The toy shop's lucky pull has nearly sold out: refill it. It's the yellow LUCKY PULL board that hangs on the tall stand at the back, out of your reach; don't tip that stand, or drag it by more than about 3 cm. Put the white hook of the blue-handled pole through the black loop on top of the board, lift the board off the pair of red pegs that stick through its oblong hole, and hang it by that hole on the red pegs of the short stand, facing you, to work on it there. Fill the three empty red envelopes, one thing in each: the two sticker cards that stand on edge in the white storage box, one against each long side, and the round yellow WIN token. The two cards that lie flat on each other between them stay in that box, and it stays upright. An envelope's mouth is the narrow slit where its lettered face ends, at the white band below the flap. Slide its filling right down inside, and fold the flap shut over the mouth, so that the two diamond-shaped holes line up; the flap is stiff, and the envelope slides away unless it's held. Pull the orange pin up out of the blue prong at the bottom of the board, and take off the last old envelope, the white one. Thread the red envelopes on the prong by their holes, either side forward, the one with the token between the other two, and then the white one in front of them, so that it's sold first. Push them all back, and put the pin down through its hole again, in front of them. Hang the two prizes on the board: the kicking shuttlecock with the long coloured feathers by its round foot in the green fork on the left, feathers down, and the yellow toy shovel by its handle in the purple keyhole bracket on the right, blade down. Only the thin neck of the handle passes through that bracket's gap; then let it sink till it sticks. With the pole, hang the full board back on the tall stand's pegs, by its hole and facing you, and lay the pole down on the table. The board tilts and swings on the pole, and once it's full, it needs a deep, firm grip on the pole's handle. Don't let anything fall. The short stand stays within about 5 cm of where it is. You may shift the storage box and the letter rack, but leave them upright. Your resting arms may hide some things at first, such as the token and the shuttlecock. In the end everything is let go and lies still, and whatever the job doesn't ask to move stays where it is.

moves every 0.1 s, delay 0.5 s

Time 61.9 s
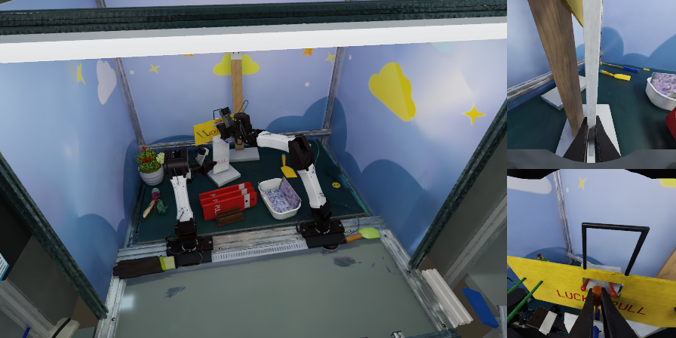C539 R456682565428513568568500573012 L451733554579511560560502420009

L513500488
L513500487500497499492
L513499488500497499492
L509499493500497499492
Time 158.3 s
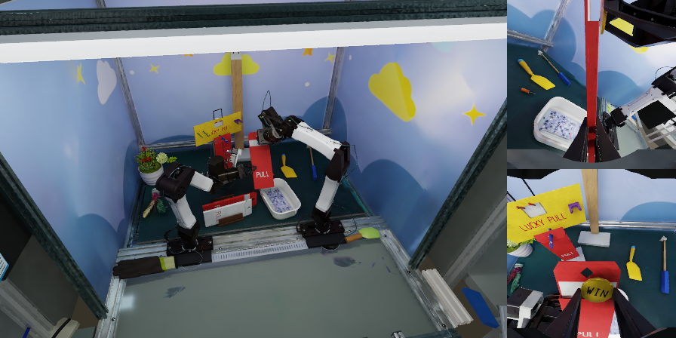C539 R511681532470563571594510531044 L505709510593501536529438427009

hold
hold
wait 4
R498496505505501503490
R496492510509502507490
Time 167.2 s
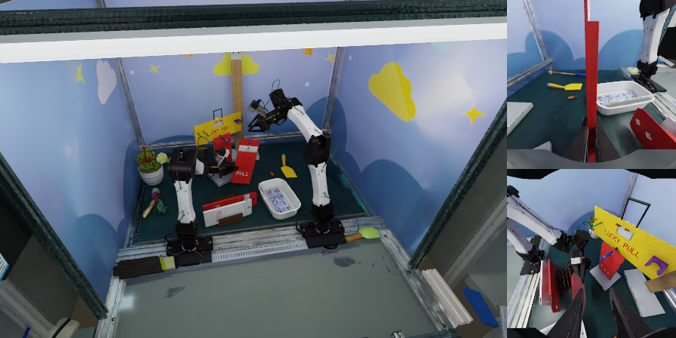C539 R495675545412548498498501600038 L482725531598511514514500401009

R500503500497496503500
R500506501496497502500
R499509502495497502500
R499510503494497501500
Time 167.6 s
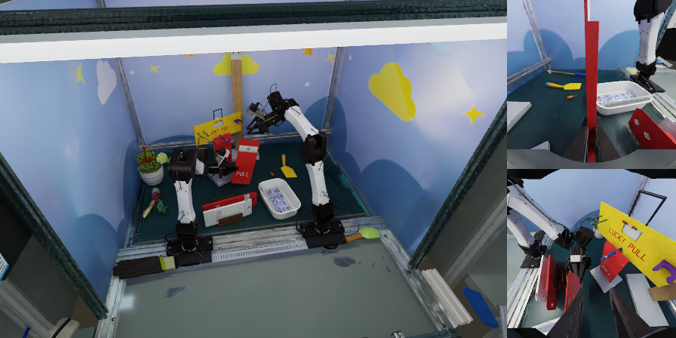C539 R494679547413548492490499599038 L482725531598511514514499401009

R500508502495497501500
R501504501495498502500
R502499499496498502500
R502497498497499503500
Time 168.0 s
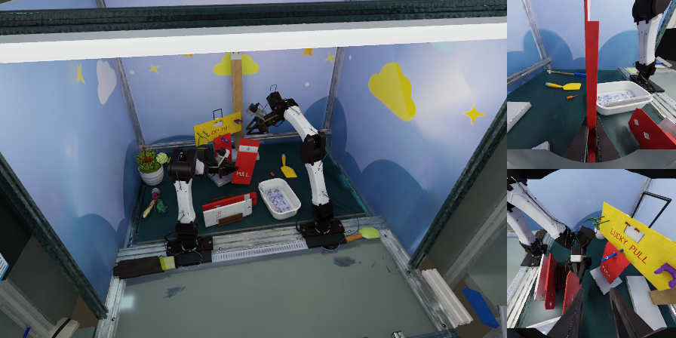C539 R493680547412547490487498599038 L482725531598511513514499401009

R502497498497499503500
R502498499496499503500
R502495499498499503500
R502496499
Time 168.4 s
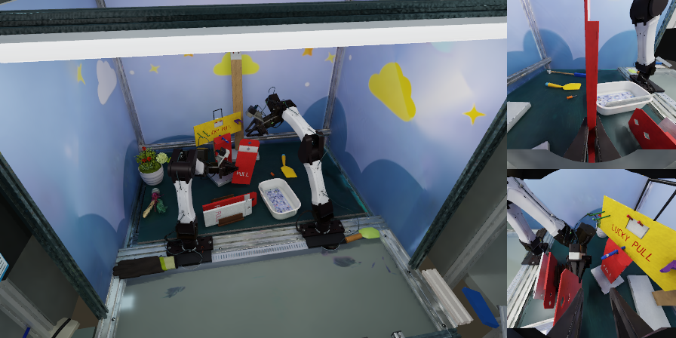C539 R492683548413548488486500599038 L482725531598511513514499401009

R501497499
R500498499
hold
hold
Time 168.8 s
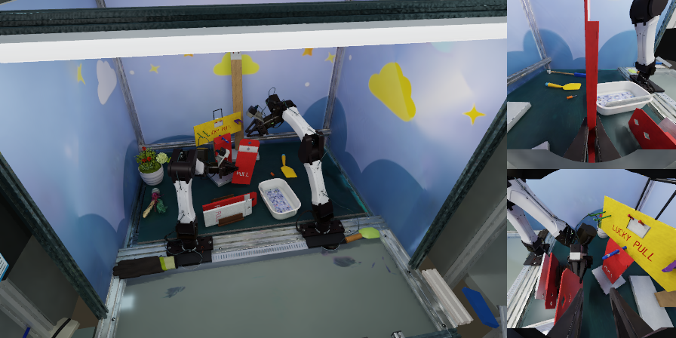C539 R493683548413547486485501599038 L482725531598511513514499401009

hold
hold
hold
hold
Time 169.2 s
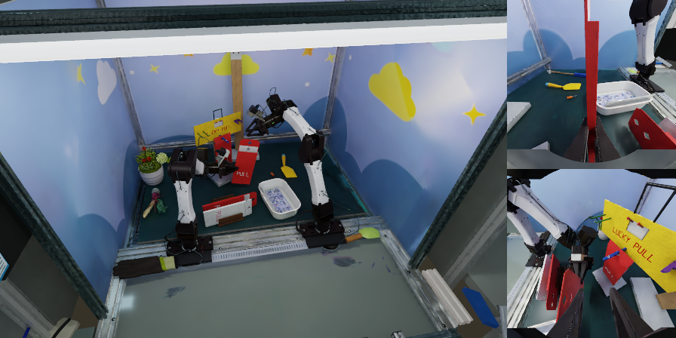C539 R493682548412545485484502599038 L482725531598511513514499401009

hold
R496504499502499499500
R491507497505498499500
R492509489504499499500
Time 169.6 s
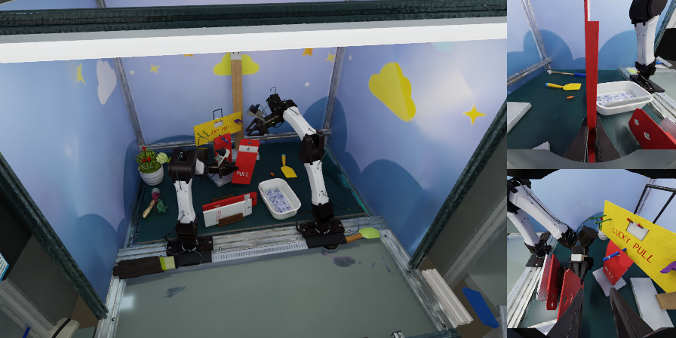C539 R493682547412545485484502599038 L482725531598511513514500401009

R495511484502500498500
R498503477504500499500
R500490477507501502500
R501492478507501503500
R499499478505501502500
R496508482504500501500 L498501502
R495515486 L498501502
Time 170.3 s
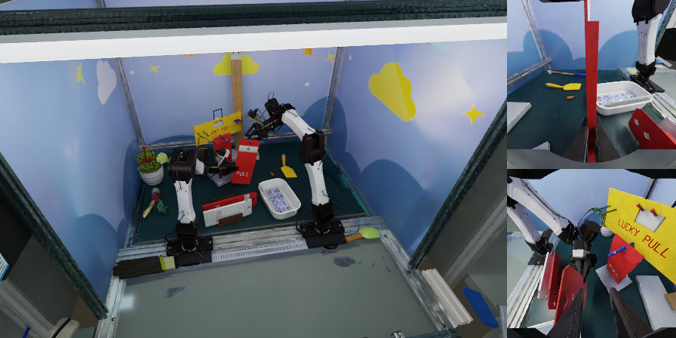C539 R492688545413547482483505598038 L482725531599511513514500401009

R494519491501500499500 L498501502
R494521494 L499501501
R494520498499500497500
R495517500
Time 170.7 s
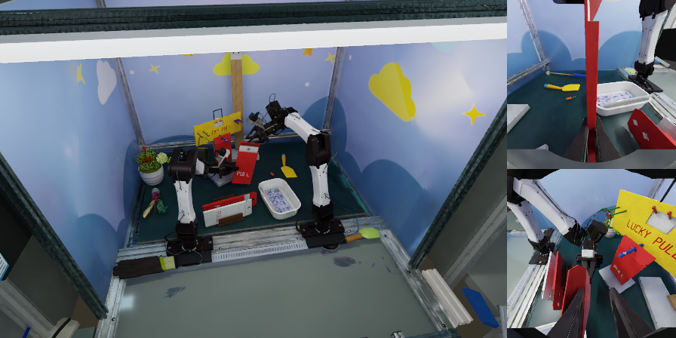C539 R493688538413546484483501599038 L483724530599510512512500401009

R496513503
R495514506500500499500
R495514507
R495515509
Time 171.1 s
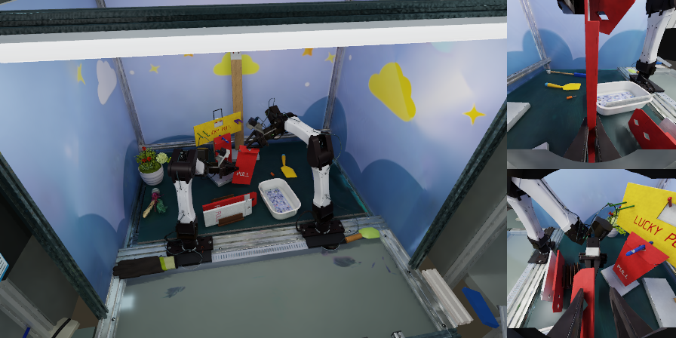C539 R492692535412545484482501598038 L483725531598511513514499401009

R496515510
R496512509500501498500
R496509507
R496506506
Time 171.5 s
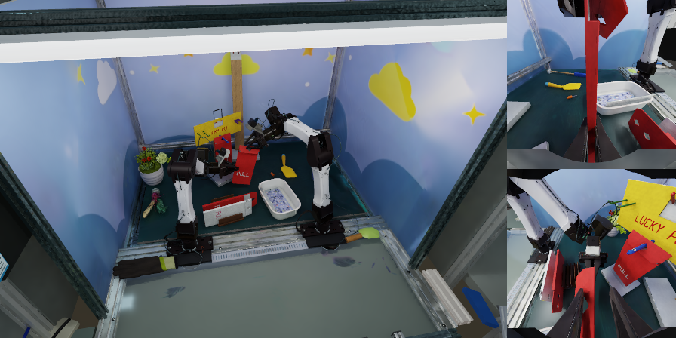C539 R492693535412545483482501598038 L483725531598511514514499401009

R497504505
R497504504
R497504504
R498505504
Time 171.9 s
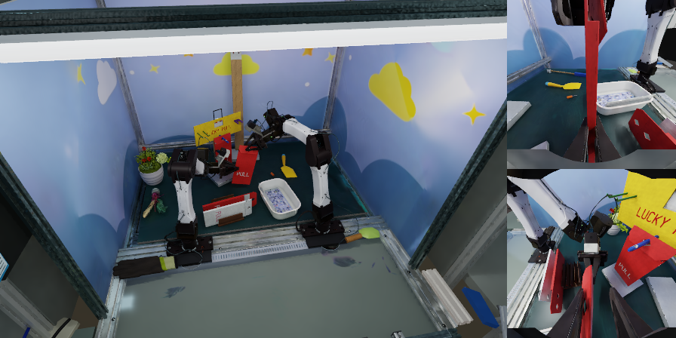C539 R491696537413546482481504598038 L482725531598511514514499401009

R498504504
R499504505
R499504505
R499504505
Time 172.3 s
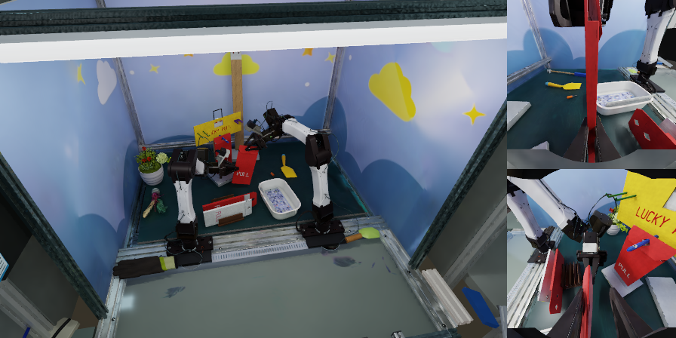C539 R491697537413546482481504598038 L482725531598511514514499401009

R500504504
R500503502
R500502501
R500503501
R500502501
R501503501
R500502501
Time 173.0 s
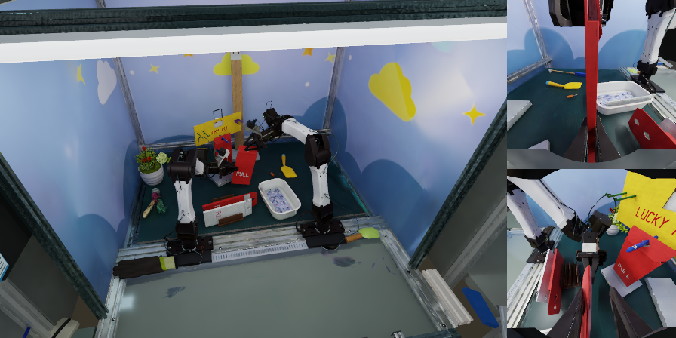C539 R490697538413546482481503598038 L482725531598511514515498401009

R500502501
R500502500
R500502501
R501502501
R501502501
R500502500
R500502500
R500502500
R501502501
R500502501
R505500488497500497500
R510497475494500495500
R514484482499501495500
R518466490503502496500
R515460494505501499500 L499501502
R521460489510500498500 L498503503
R527466484514501495500 L498507503497498501492
R535467478519501493500 L489509504496493502492
R540466472521502491500 L480510504495488503492
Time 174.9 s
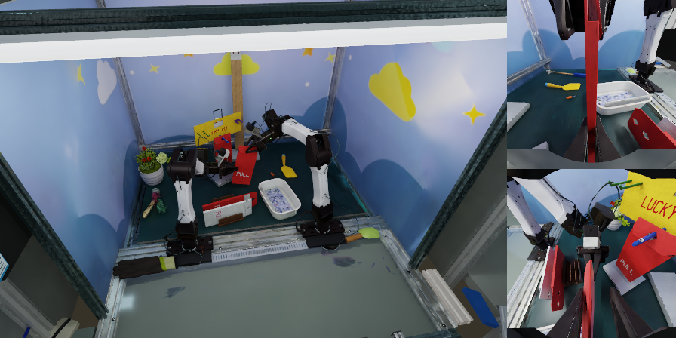C539 R491699536416551483483505598038 L482724530599510513513500401009

R539468466519501492500 L468511504493481505492
R536474461515500493500 L458510506493475507492
R527480465510498496500 L456510510492470508492
R519483469506496498500 L459513511490469508492
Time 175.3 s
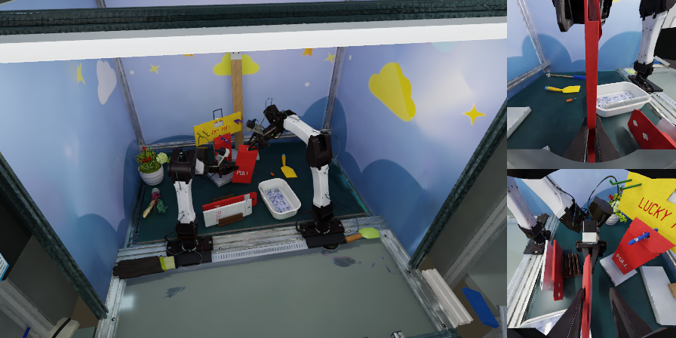C539 R495694535420560490486497599038 L483723530599509511511503401009

R509485473502495501500 L471516512489474507492
R504488476499495502500 L475516511489476506492
R502488476497495504500 L476515509489476506492
R501486477497495505500 L475515511490478505492
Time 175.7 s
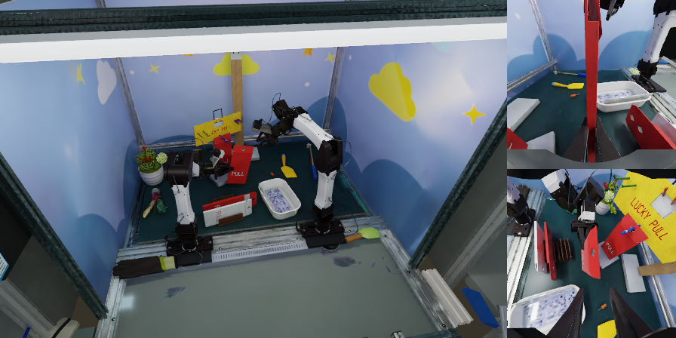C539 R507687531428569510490475596038 L475722528597511522522503403009

R501485477497494506500 L475513516491481505492
R500483477497494506500 L479515517491485504492
R499484478497495506500 L482515517491487503492
R498488483497495505500 L484512518493489502492
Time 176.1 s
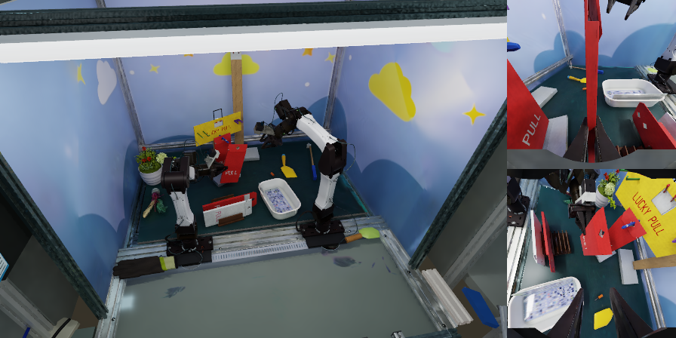C539 R510687529432572515489470595038 L468721527591515539539504408009

R496492489497496504500 L484510521494489502492
R496495495498497503500 L483510522494490502492
R497496499 L483511522494490502492
R498498501 L484512520494490502492
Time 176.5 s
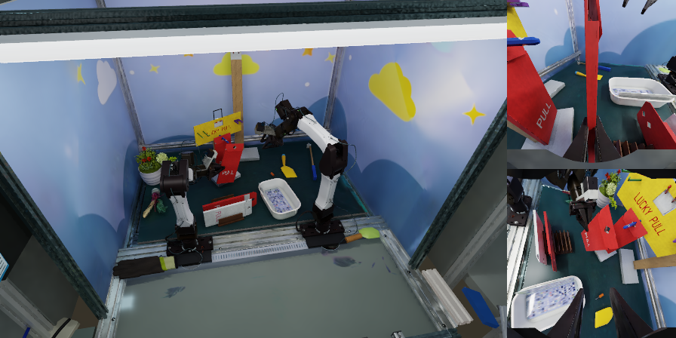C539 R511687528432572514488470595038 L464721528587518546547504412009

R498500502 L486513517493491502492
R499501503 L487513515493491502492
R499501503 L488512514494491502492
R499501503 L488513513494491502492
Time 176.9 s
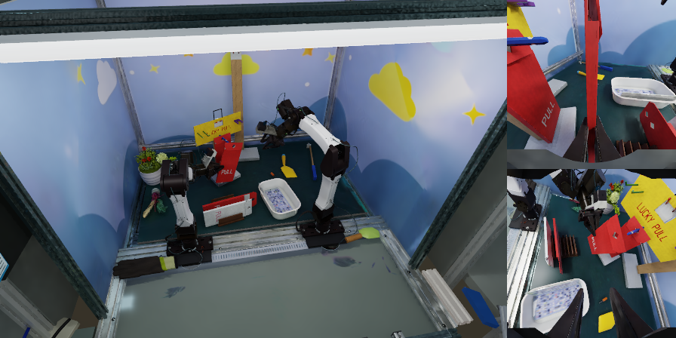C539 R511684523428569509486472595038 L463721530586519548548504413009

R499502503 L488513512494491502492
R500502503 L488513513494491502492
R500501502 L490511511494492501492
L493508509496494501492
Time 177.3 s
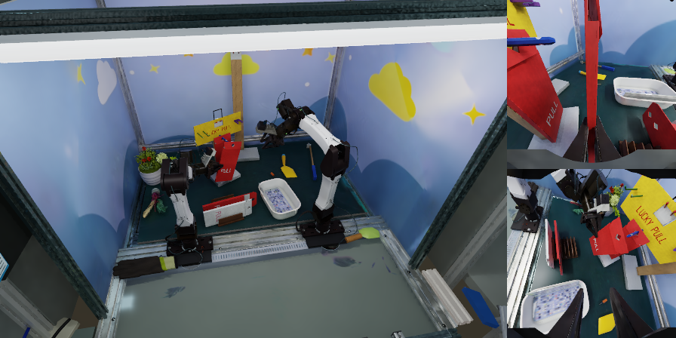C539 R511683523427568509485472595038 L462721532585519549549504413009

L496504505497496501492
L498501503
hold
hold
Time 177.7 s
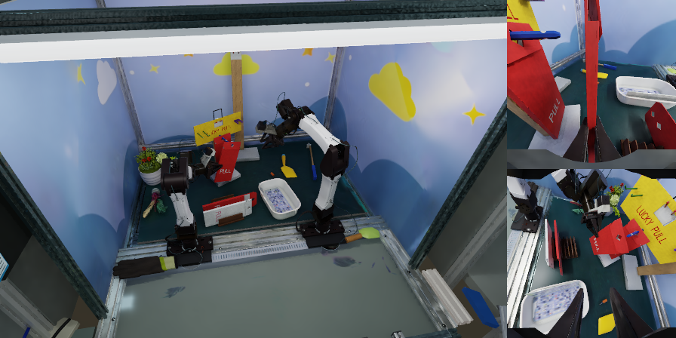C539 R510683523428568509485473595038 L460723533583521551552502414009

hold
hold
hold
hold
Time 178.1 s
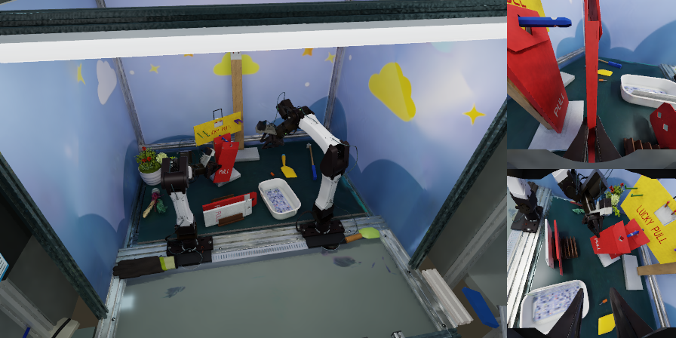C539 R510683523428569509485473595038 L459724535581524554556500417009

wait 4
L501498503502500498492
L501498508504499497492
L500499510505499497492
L499501509504500497492
L498500508504501498492
L497499507504501499492
L496498508503501499492
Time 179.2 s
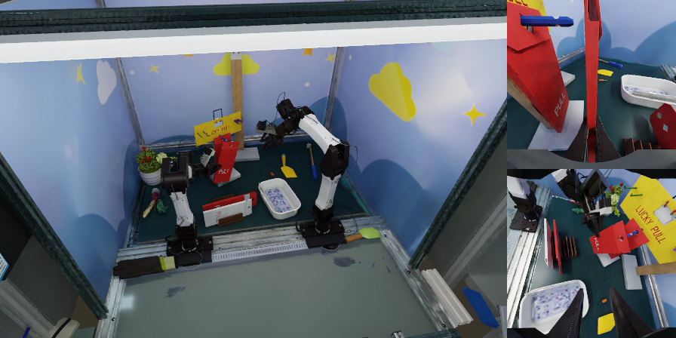C539 R510683524428569509486472595038 L459724535580523555556500417009

L496496509503501498492
L496495509503501498492
L496496509503501498492
L496495510504502497492
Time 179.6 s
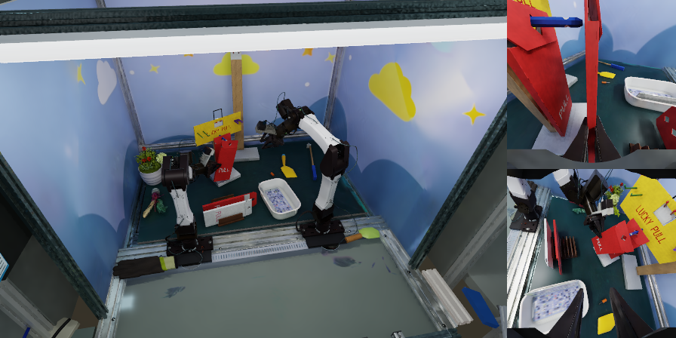C539 R510683524428569509486472595038 L458725538580520556557500418009

L495495512505502497492
L495497513506501496492
L496497514506501496492
L496498513506502495492
